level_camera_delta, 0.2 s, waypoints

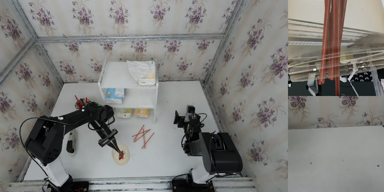R 238 749 500, 1 19 98, 100 4 -2, 93. L -132 743 279, 57 59 -57, 77 -14 63, 3. Camera 875, 0 77 64, 100 0 0

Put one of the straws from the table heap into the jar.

R500500500 L497486500503503504510
